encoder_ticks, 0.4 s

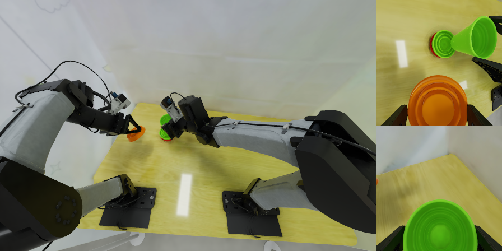R joints 46 86 44 10 -9 -5, 280 92 133, 48 70 -52, 83 -56 0, 80. L joints 23 70 60 -78 32 28, 210 223 166, 24 -48 -85, -16 -88 45, 69. Camera -45 -15 575, 57 5 -82, 5 -100 -3
2570,3025,2548,2160,1951,1989,80,2310,2844,2734,1163,2413,2366,69

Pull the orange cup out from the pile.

2604,3082,2570,2201,1990,2014,76,2343,2859,2750,1127,2450,2426,64
